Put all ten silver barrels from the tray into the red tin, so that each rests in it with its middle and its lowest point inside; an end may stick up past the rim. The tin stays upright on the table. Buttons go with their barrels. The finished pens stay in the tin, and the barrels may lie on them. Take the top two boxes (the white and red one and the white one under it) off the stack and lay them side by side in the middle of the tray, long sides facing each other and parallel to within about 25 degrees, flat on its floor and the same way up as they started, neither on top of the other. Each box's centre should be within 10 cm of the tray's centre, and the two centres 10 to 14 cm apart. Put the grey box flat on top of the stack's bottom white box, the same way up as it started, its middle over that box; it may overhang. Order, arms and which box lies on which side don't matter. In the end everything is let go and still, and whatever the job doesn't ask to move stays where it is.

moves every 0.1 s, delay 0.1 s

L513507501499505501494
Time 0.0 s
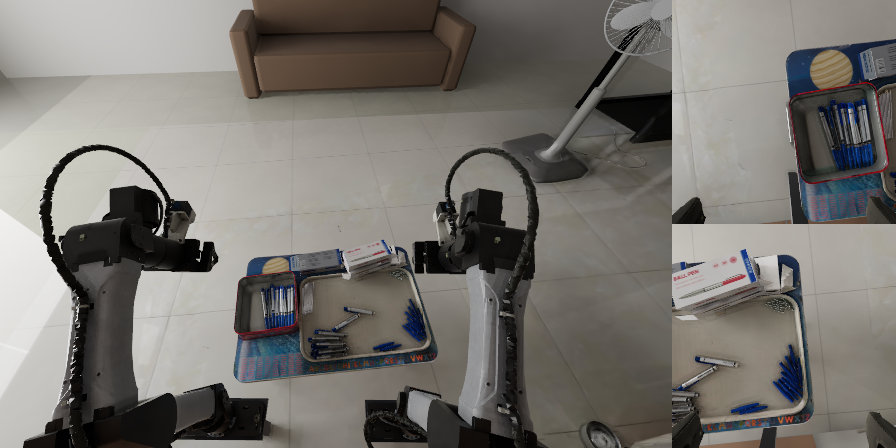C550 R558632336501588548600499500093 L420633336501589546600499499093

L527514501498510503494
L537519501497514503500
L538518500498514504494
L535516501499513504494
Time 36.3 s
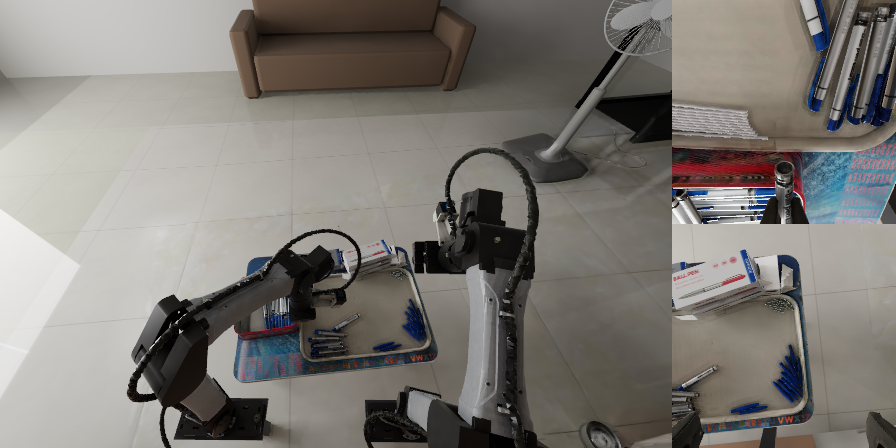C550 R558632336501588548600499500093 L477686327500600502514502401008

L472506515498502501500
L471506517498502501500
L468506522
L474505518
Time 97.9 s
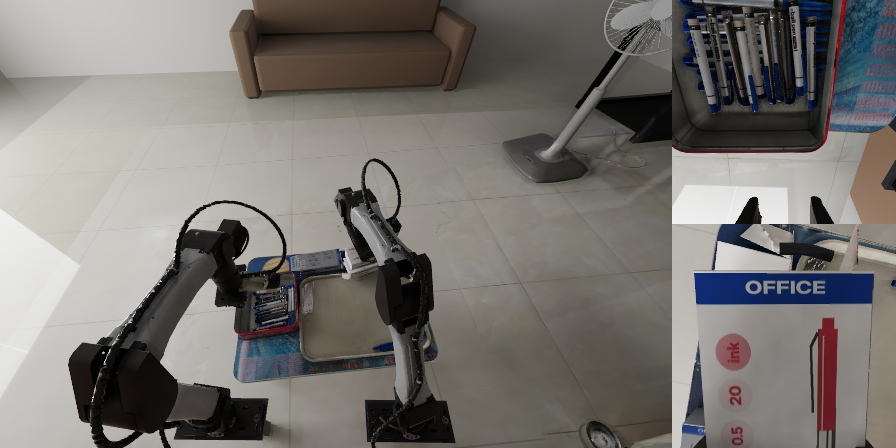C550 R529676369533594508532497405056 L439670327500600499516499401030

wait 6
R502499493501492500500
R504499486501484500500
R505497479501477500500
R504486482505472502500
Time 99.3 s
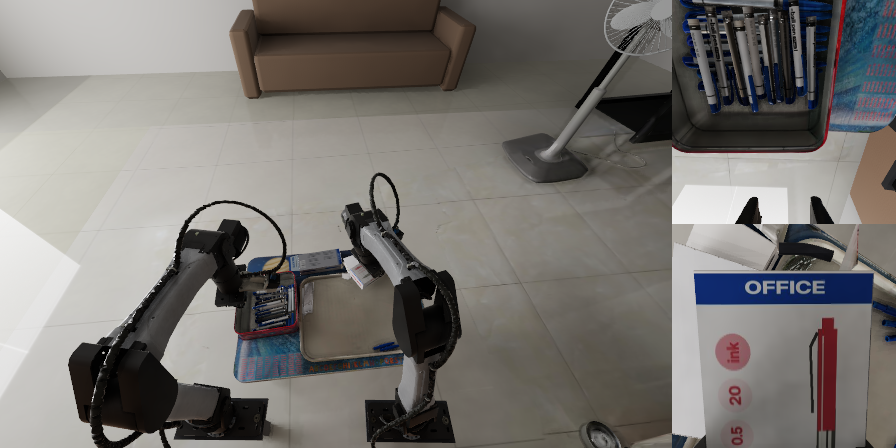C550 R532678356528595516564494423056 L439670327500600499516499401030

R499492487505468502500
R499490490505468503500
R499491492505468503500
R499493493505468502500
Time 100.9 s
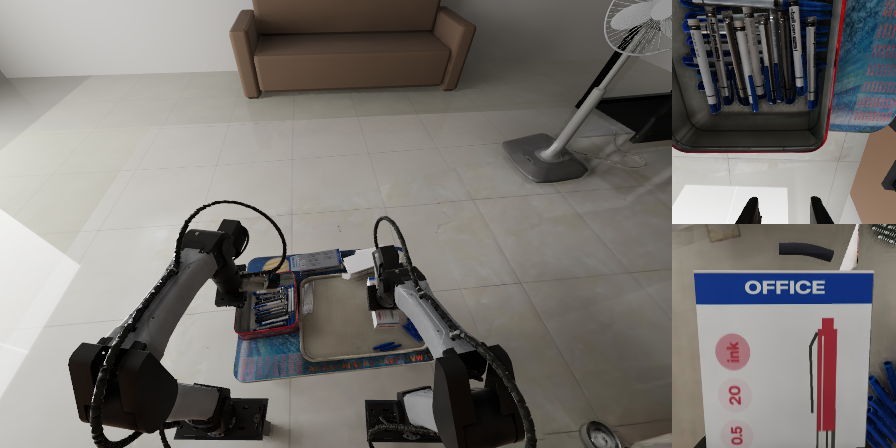C550 R536692334501597524600497508056 L439670327500600499516499401030

R494514515509497504500
R494519512508497503500
R495520509506497503500
R495515509506497503500
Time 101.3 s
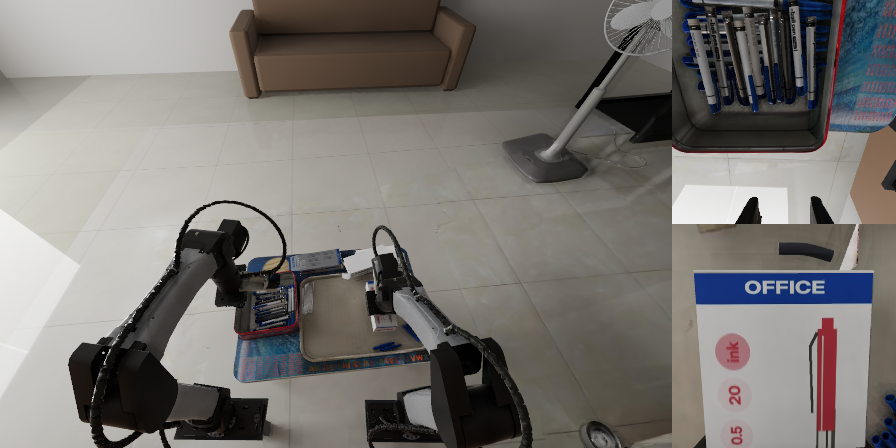C550 R535698335500596527600498509056 L439670327500600499516499401030

R495510510506497503500
R495508510506498503500
R496508508505498502500
R496507506505498502500
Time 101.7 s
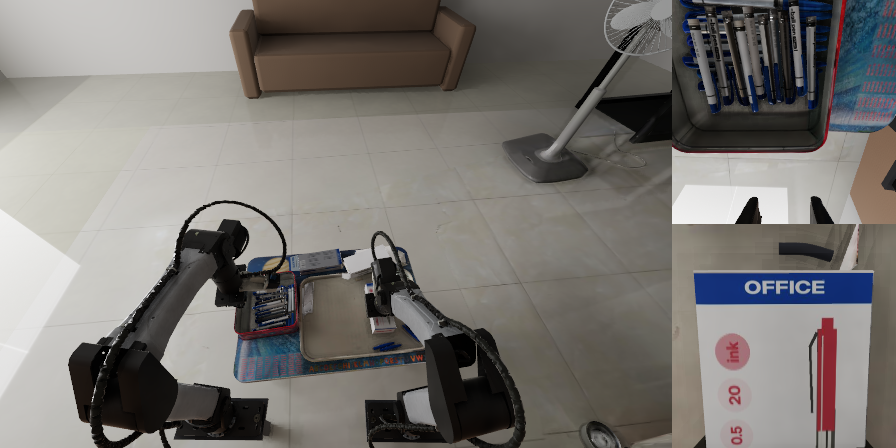C550 R535702336499596529600498509056 L439670327500600499516499401030

R496506505504498502500
R497506505504498502500
R497505505504498502500
R497505504504498502500
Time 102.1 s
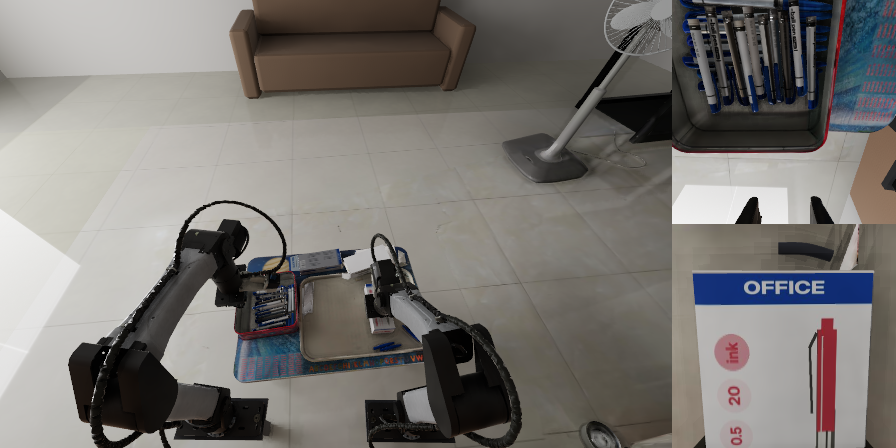C550 R535704337499595530600498509056 L439670327500600499516499401030

R497503503503498502500
R497502502503498502500
R497502502503498502531
R497502502503498502531
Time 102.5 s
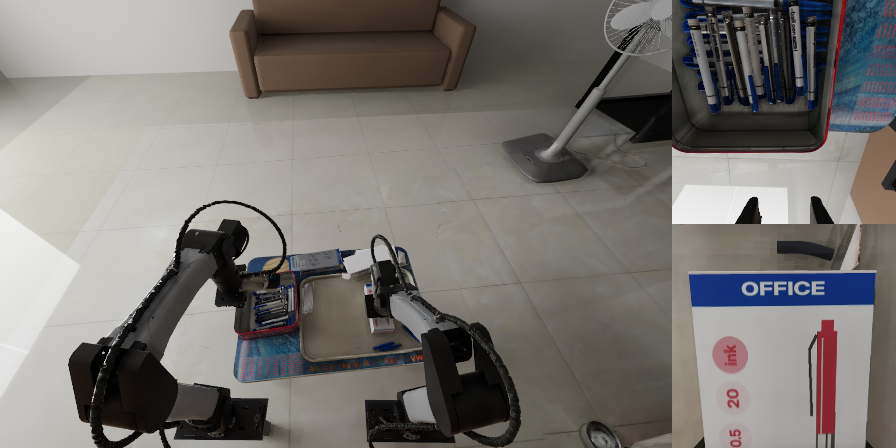C550 R535704337499595531600498509068 L439670327500600499516499401030

R497502502502498502519
R497500502502498502500
R498499503
hold
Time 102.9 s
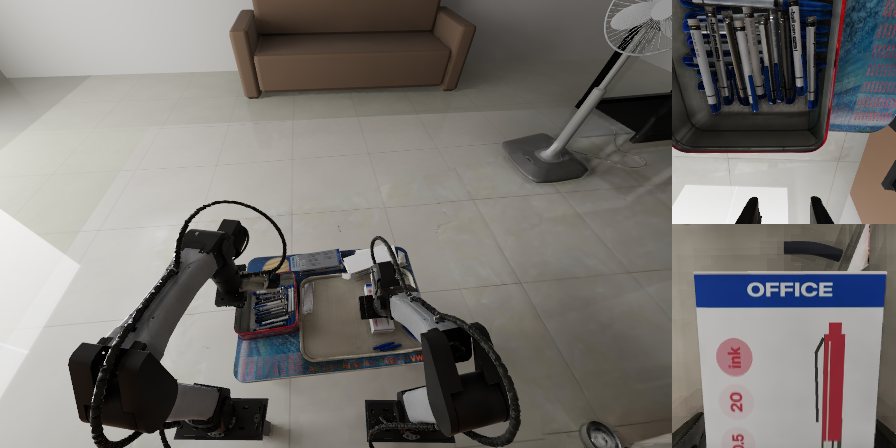C550 R534705338497595532599499511086 L439670327500600499516499401030

hold
hold
hold
hold
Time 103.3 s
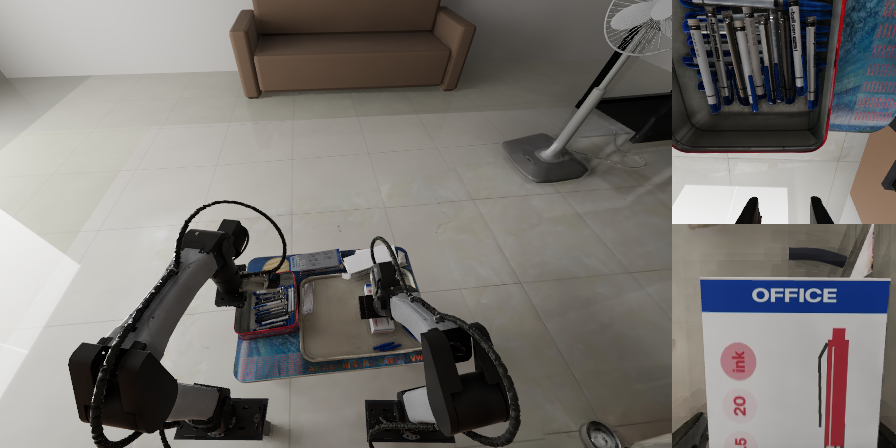C550 R534705338497595532599500511086 L439670327500600499516499401030

R500478500
R500456500
R498446506501504500500
R496447512502508500500
R496466510498516499500
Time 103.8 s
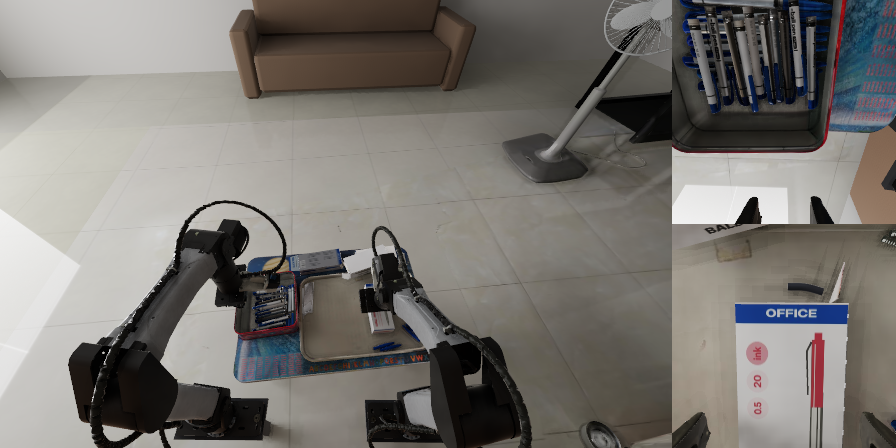C550 R533691342496593536600501510086 L439670327500600499516499401030

R496480506495523499500
R494486512495528499500
R494487517496531498500
R495486520498532498500
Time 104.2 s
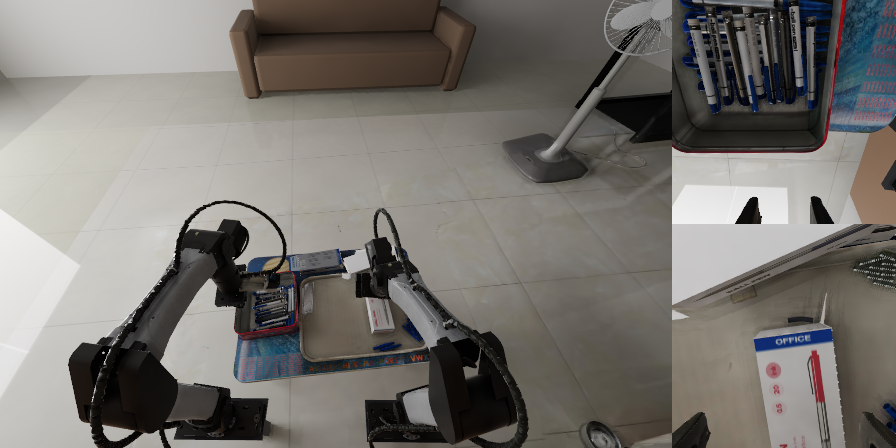C550 R530686346502594533599501490086 L439670327500600499516499401030

R496487520499533498500
R498489517499533498500
R498490517499534498500
R497492517499533497500
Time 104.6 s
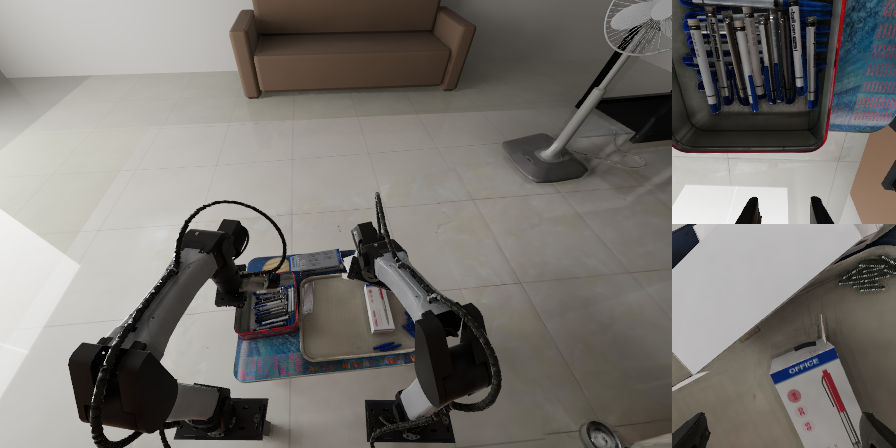C550 R528683354511595530593501462086 L439670327500600499516499401030

R497492517500533497500
R497494516500533497500
R498495515499533497500
R498497516499533496500
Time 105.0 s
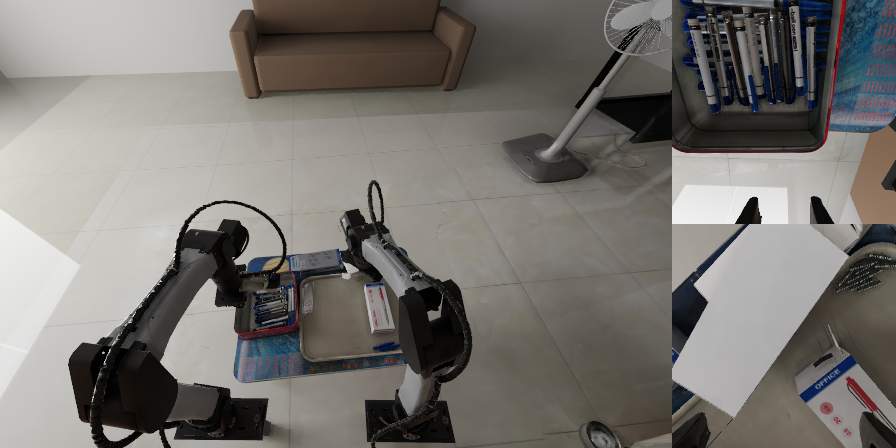C550 R525681362519595526578502437086 L439670327500600499516499401030

R498499515499533496500
R501500506498524496500
R501501503498522495500
R502500502498521495500
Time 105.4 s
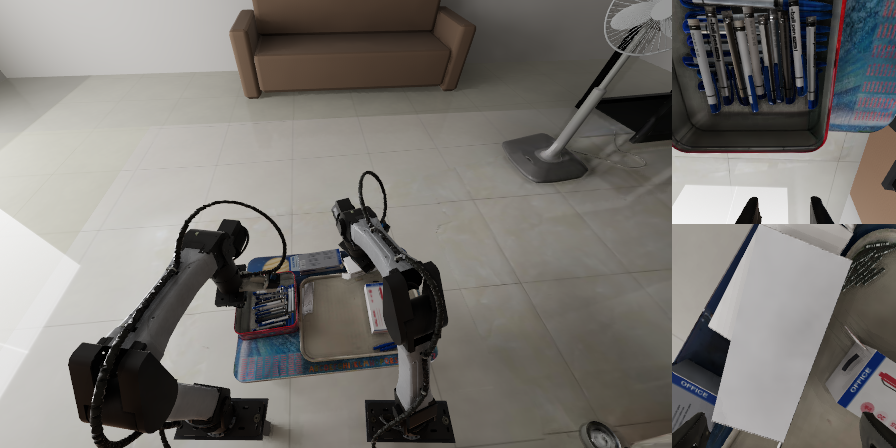C550 R523681367524595519560501420086 L439670327500600499516499401030

R499500506499520495500
R501501502498515495500
R503502498497513495500
R503501499498512495500
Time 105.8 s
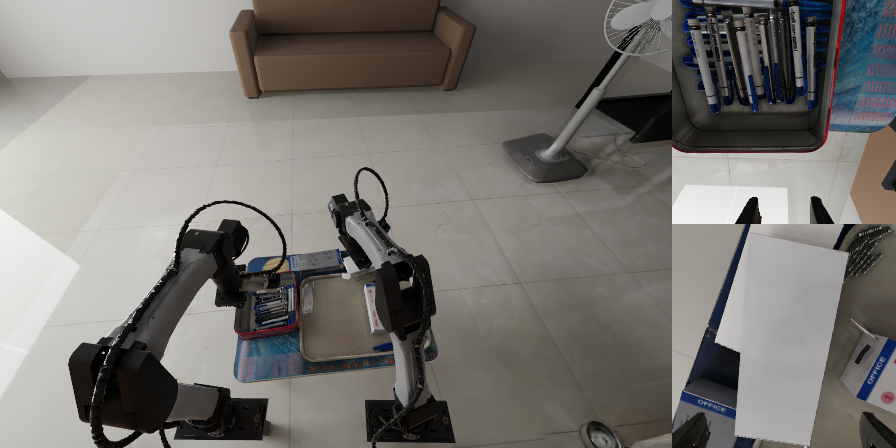C550 R522682371526595515547501412086 L439670327500600499516499401030

R502501501498513495500
R501502502498513494500
R501503502498513494500
R503503498497511494500
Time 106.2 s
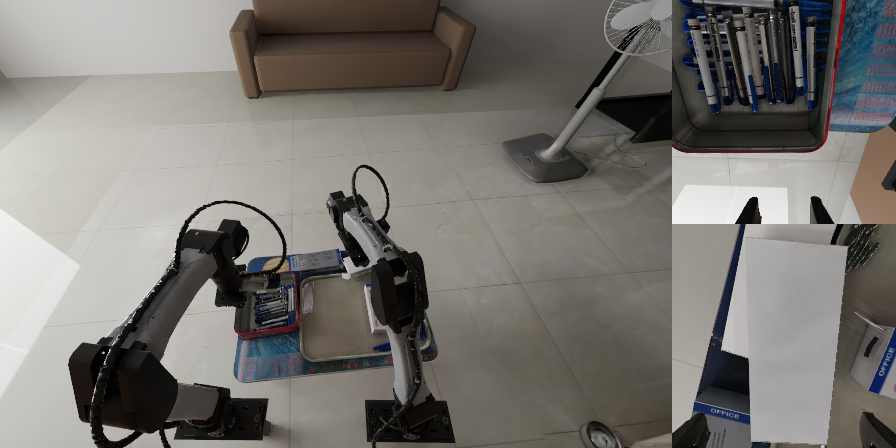C550 R521682374527595513537502407086 L439670327500600499516499401030

R504502495497507494500
R505500493497504494500
R505499493498503494500
R504499495498502495500
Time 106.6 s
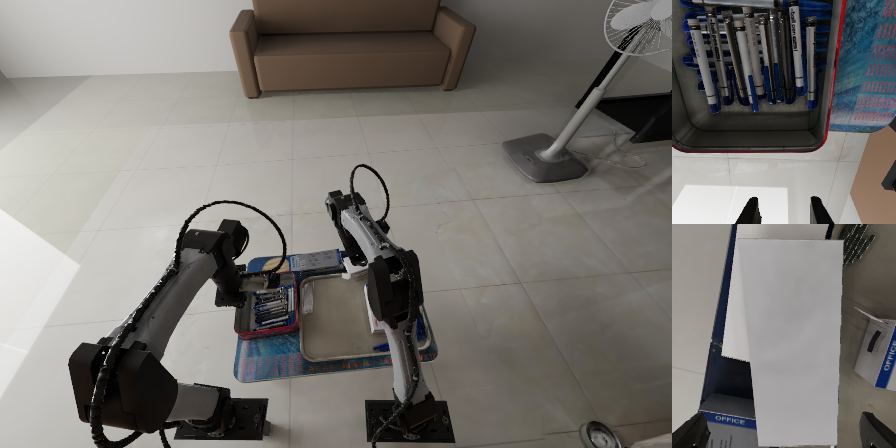C550 R521683374528595510533500406086 L439670327500600499516499401030

R504499495499502495500
R503500496499501495500
R502501497499501496500
R502502498
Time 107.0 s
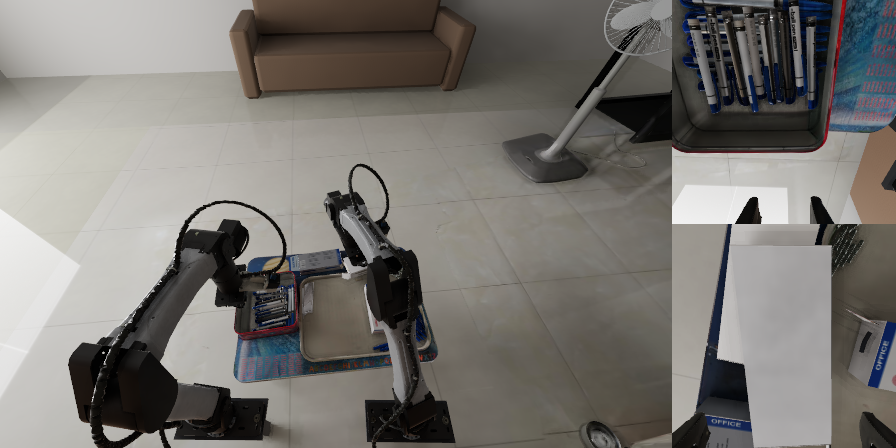C550 R521682372532594509532498405086 L439670327500600499516499401030

hold
hold
hold
hold
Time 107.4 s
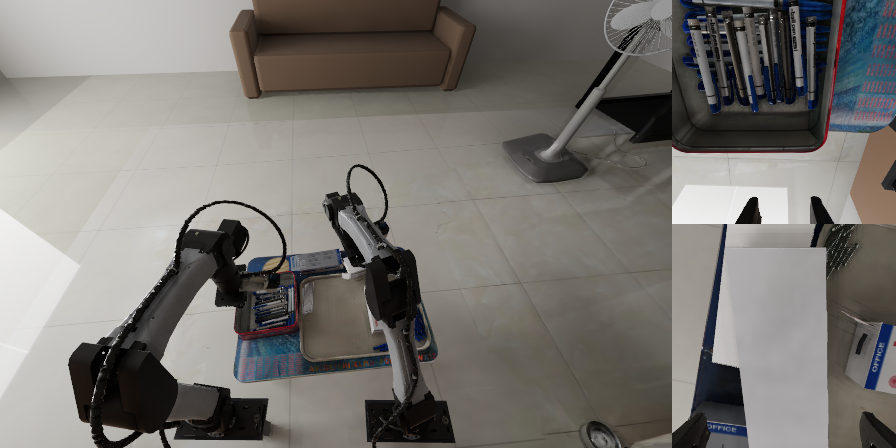C550 R522682372533594509531498405086 L439670327500600499516499401030

R510508504500497501500
R519516507500494501500
R522526509500493501500
R522525513503495502500
R511514515506495503500
